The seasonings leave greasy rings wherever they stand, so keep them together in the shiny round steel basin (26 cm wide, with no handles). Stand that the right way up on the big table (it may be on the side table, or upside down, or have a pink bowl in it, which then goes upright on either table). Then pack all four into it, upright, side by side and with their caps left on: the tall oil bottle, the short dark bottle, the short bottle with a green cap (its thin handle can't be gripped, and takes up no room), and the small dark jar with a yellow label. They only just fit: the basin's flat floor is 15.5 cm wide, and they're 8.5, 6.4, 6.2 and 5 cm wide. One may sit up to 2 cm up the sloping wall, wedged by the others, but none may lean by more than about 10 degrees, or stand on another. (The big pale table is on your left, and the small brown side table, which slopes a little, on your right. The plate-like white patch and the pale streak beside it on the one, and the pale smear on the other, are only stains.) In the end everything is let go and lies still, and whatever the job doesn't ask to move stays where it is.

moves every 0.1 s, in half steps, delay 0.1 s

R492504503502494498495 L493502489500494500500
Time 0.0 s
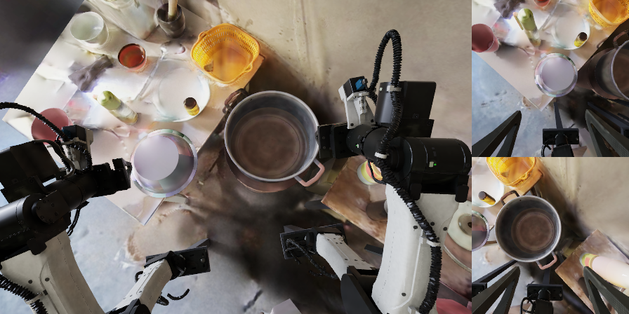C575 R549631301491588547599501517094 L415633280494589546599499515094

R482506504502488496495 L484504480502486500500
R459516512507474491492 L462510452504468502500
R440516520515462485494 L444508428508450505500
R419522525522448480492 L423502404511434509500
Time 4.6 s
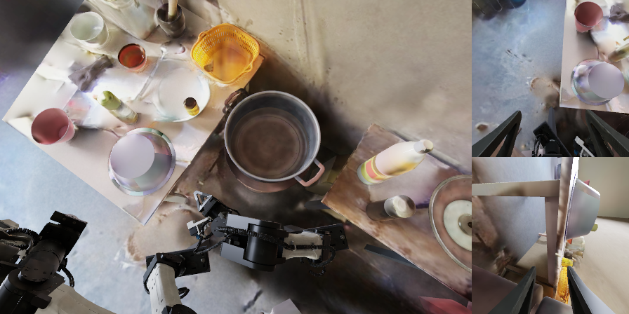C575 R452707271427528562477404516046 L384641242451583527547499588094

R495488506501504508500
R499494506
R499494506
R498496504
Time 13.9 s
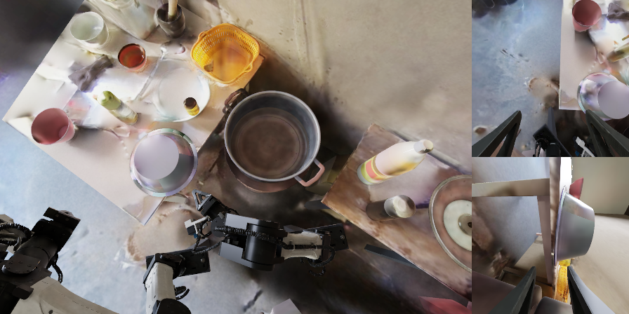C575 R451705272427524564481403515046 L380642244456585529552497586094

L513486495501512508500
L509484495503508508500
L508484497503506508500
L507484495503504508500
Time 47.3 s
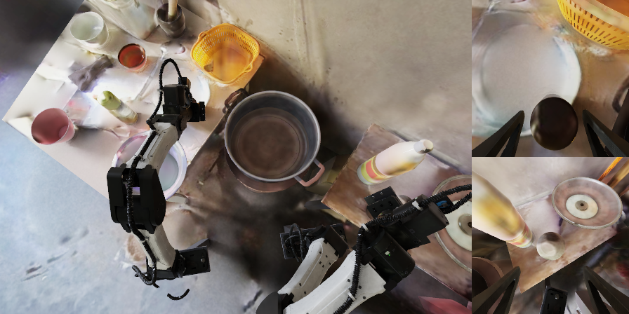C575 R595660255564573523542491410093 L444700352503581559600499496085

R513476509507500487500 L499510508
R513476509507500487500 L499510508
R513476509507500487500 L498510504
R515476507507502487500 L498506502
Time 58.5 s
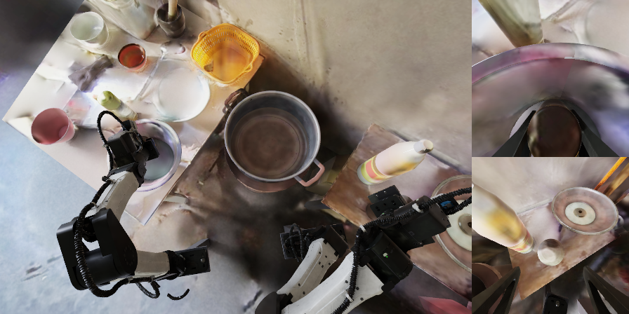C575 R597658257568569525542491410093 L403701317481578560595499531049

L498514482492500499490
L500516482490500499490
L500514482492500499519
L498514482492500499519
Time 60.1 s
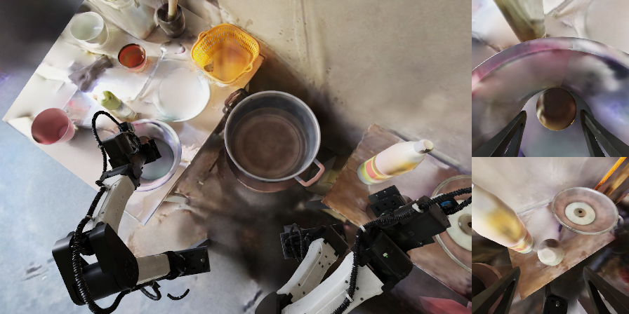C575 R597658257568569525542491410093 L404694312482581556595499532081

L464350525500494502506
L452370538496492500508
L446392545492490497505
L447436547486490497500
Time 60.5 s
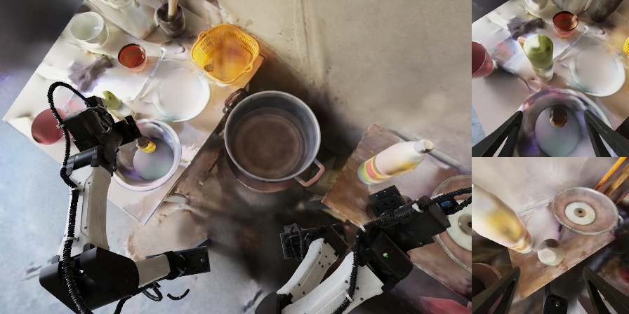C575 R597658257568569525542491410093 L396665323477574563594499535092

L450464543484492495500
L463492531486492495500
L470506523488494497500
L483518506490496497500
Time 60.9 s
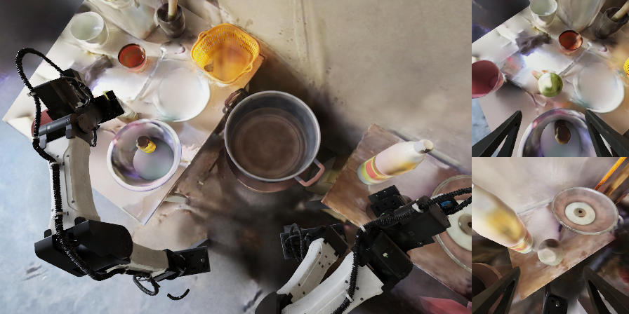C575 R597658257568569525542491410093 L387658335476576560593499537093

L490516503492496497500
L494508495
L495496493
L495492491
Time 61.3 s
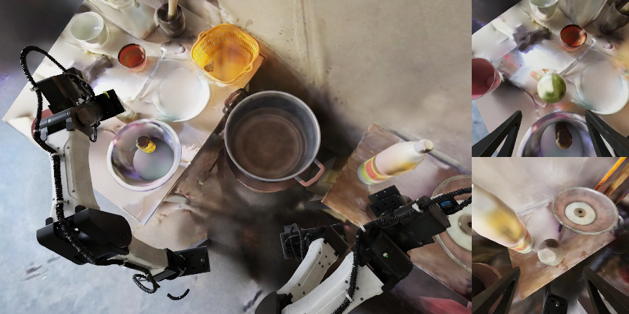C575 R597658257568569525542491410093 L386661337477579557593499538093

L495490491
L495490491
L495490491
L497490492
L497490492
L497490494
L497488494
L496488496
L496488496
L497490494
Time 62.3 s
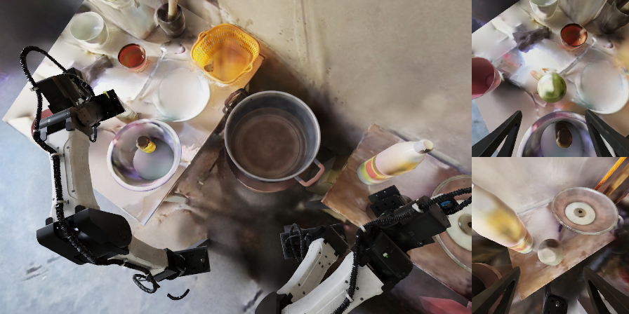C575 R597658257568569525542491410093 L386661336477579557593499538093

L497492494
L497492494
L497492494
L497492494
L497492494
L497492494
L498492496
L498492496
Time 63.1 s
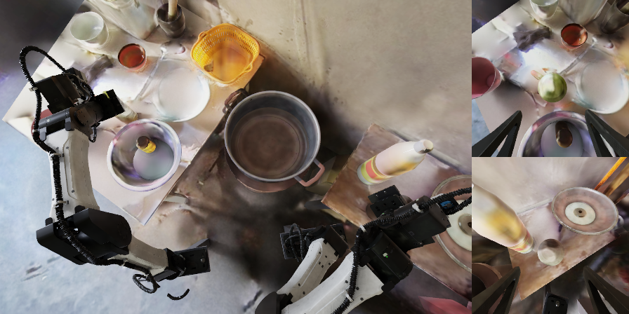C575 R597658257568569525542491410093 L386661336477579557592499538093

L498490498
L498490498
L498490498
L498492498
L498492498
L498500504
L495508510
L488528523
L483544535
L482544539
L482536541506498505500
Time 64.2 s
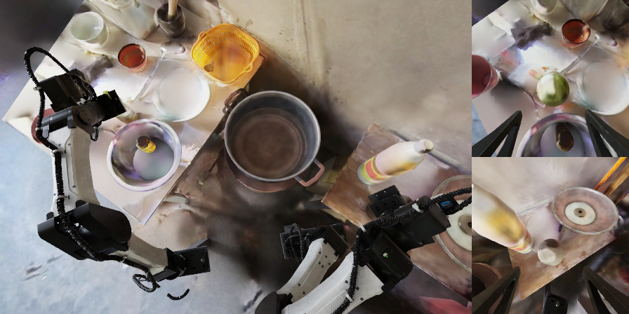C575 R597658257568569525542491410093 L385666337478581554592499538093

L482518541510498505500
L482506541513498507500
L482506539511498507500
L485506535510498505500
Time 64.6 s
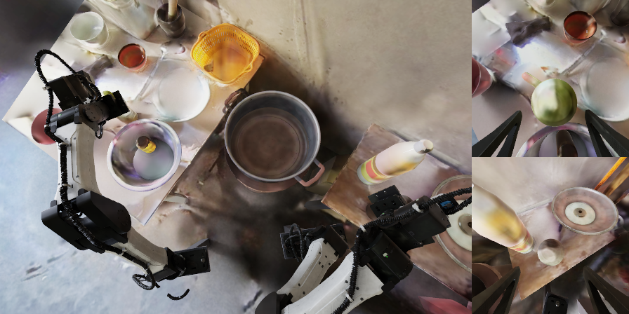C575 R597658257568569525542491410093 L384672340479581554592499538093

L487506531510498505500
L487506529510498505500
L487506527510498505500
L487510529508500505500
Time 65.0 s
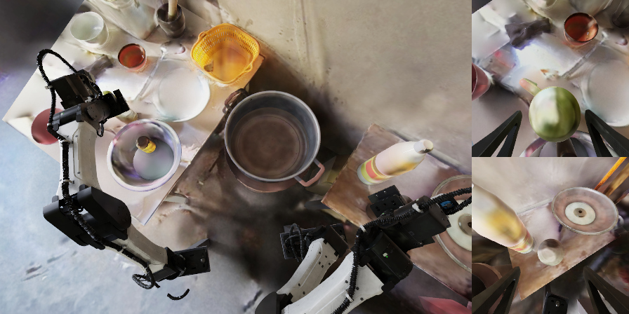C575 R597658257568569525542491410093 L383674343478581555592499539093

L490510525508500505500
L490502523508500505500
L492496519508500505500
L492494517508500505500
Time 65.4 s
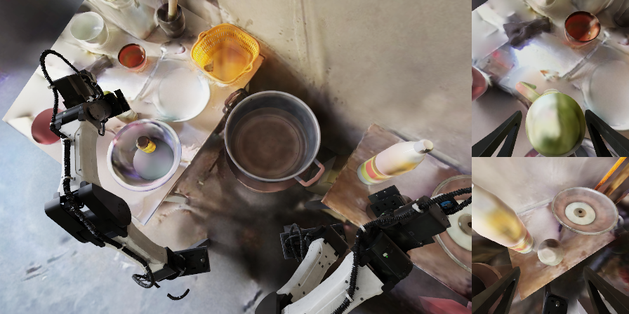C575 R597658257568569525542491410093 L382676344478581555592499539093

L492496517508498505500
L492496517508500505500
L492496517508500505500
L492496517508500505500
L492496517508500505500
L493496515506498505500
L493498515506500505500
L493496515506500505500
L493498515506500505500
L493498515506500505500
L493500513506500505500
L495500514506498505500
L495500514506500505500
L495500514506500505500
L493500513506500505500
L493500513506498505500
L493500513506498505460
L495500514506500505460
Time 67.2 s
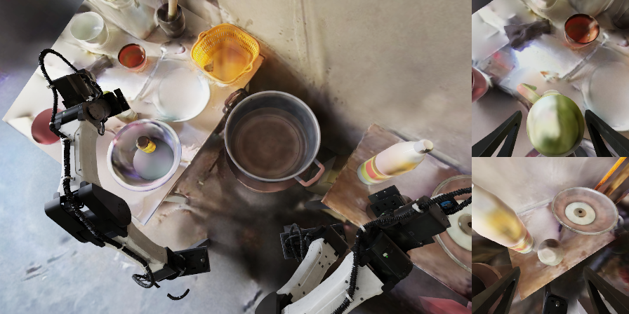C575 R597658257568569525542491410093 L382675344478580555592499539084

L495500514506500505460
L493500513506500505460
L495500514506500505460
L495500514506500505460
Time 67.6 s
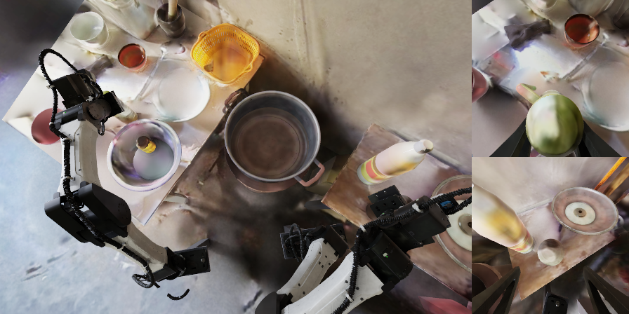C575 R597658257568569525542491410093 L382675344478580555592499539052

L493500513506500505460
L495482514508500505490
L495464514508500505490
L493434511510498505490
L491406507511498507490
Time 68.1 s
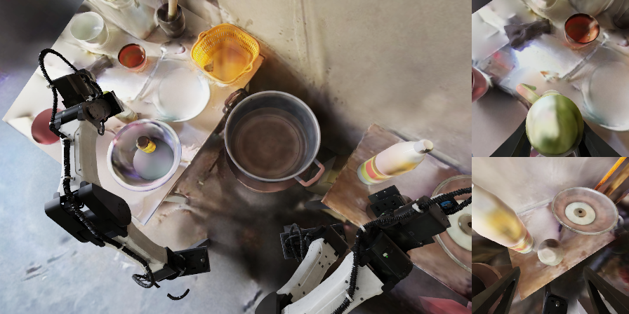C575 R597658257568569525542491410093 L382675344478581555592499539052

L486366501517498510490
L480340494521496510490
L476328478521494510490
L482360480519496510490
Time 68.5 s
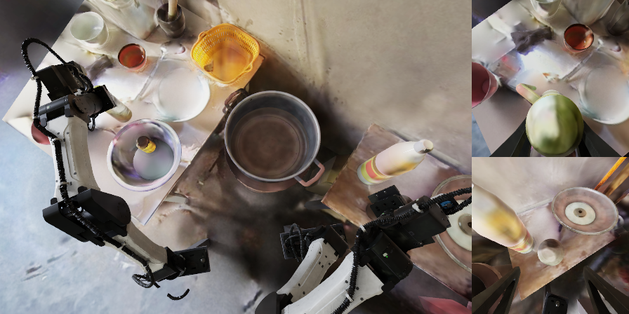C575 R597658257568569525542491410093 L381663343477580555592499540052

L485364466515496509490
L495362447513498507490
L501342430515498509490
L501362446519500510490
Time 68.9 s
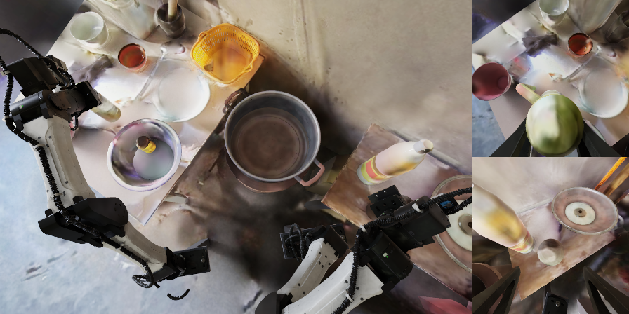C575 R597658257568569525542491410093 L377652338476581554590499543052

L514372435519500512490
L525378430523504514490
L527392446523504514490
L531414443523506514490
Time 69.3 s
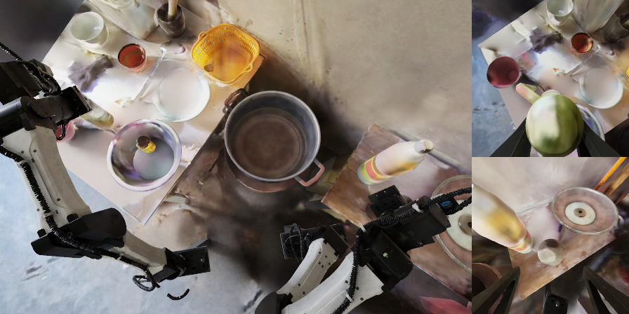C575 R597658257568569525542491410093 L378644328475581552589499545052

L533436445523506514490
L531452453521506512490
L530448457525508514490
L530440461533508517490
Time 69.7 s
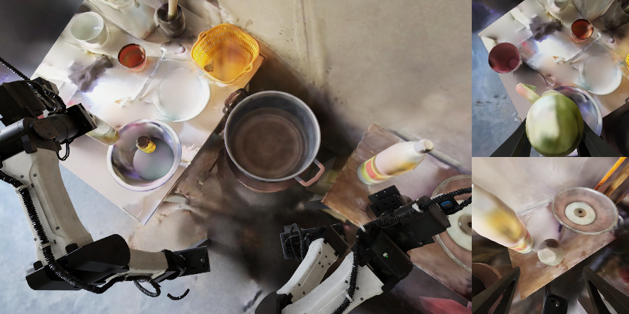C575 R597658257568569525542491410093 L384644316476584549589499545052

L534444459533508517490
L538448457531508515490
L538454461531510515490
L533460471529510515490
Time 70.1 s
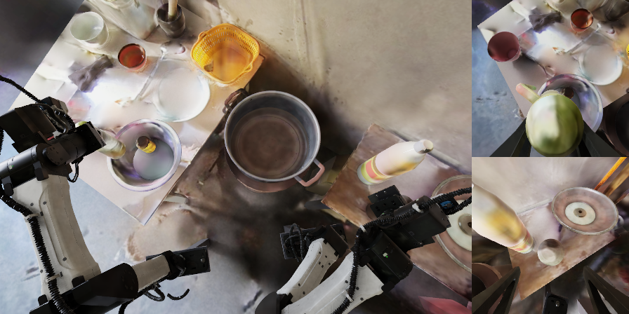C575 R597658257568569525542491410093 L390646304476583550590500544052

L532480477525510512490
L532494485523510510490
L520488498525508510490
L515496515523508510490
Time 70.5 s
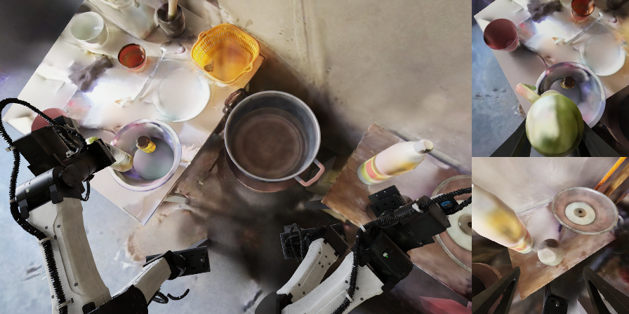C575 R597658257568569525542491410093 L395652295476584548590500544052

L507498531525508510490
L505494537525508512490
L503494536525506510490
L498486540525504510490
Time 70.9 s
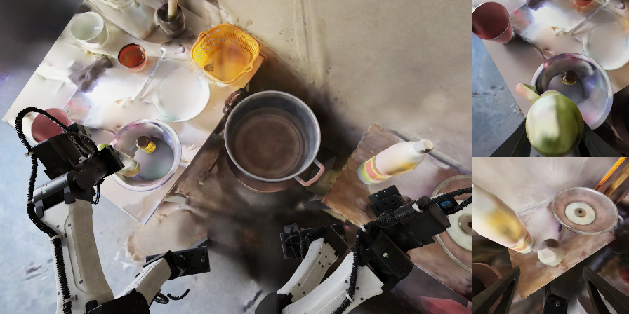C575 R597658257568569525542491410093 L397660294478586546590500543052

L496486542525504510490
L496486540523504510490
L496488540521504510490
L496488538519504508490
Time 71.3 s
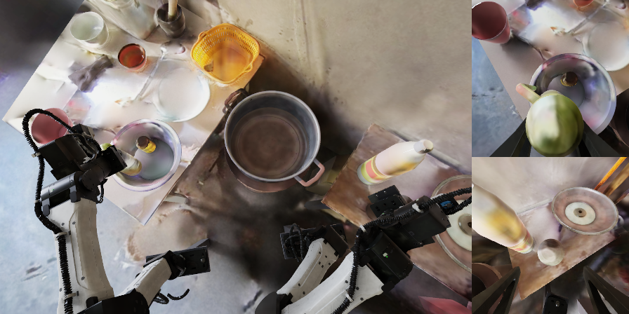C575 R597658257568569525542491410093 L397663295477585548590500543052

L495490536517502508490
L493494533517502508490
L493498531515502507490
L493496529515502507490
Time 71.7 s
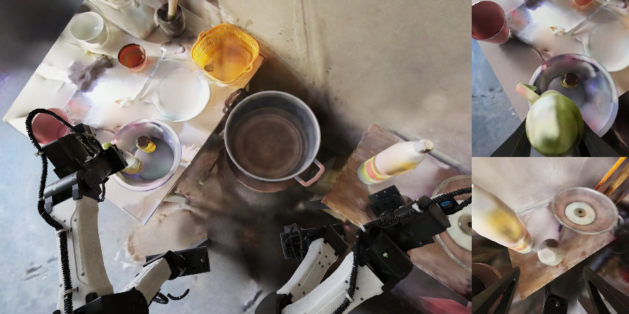C575 R597658257568569525542491410093 L396665296478585548590500543052

L493490529515502507490
L495482530517502508490
L495480528517502508490
L495480528517502508490
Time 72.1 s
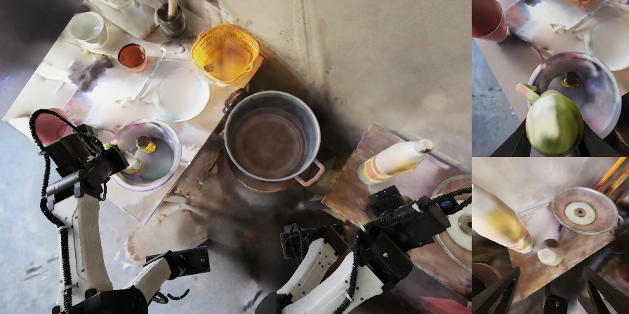C575 R597658257568569525542491410093 L396666296478585547590500543052

L495480528517502508490
L495480528517502508490
L495480528517502508490
L496478526517502508490
L496478524515502507490
L496478520514500505490
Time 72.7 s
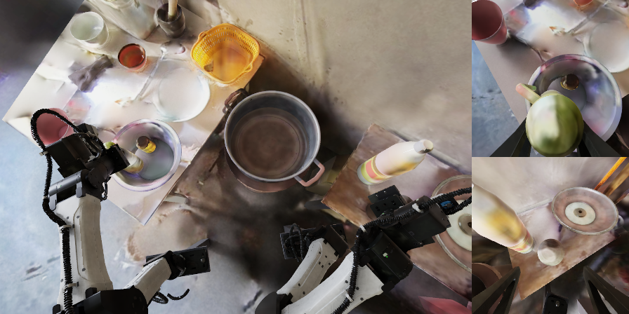C575 R597658257568569525542491410093 L396666298477584549591500542052

L497478516512500505490
L497480512510500505490
L497480512510500505490
L497480512510500505490
L497480512510500505490
L497480512510500505490
L495480512510500505490
L495482510510500505490
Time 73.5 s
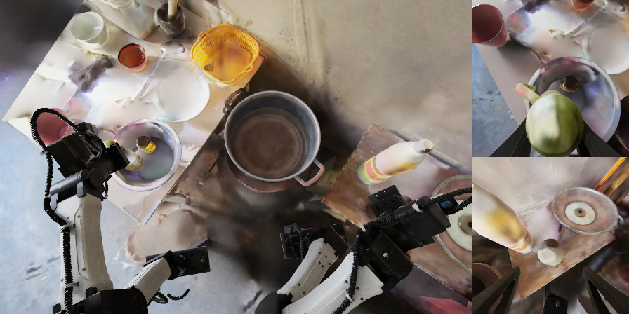C575 R597658257568569525542491410093 L396666299477583551591500542052

L497484506508500503490
L498486504506500503490
L498488502
L498486502
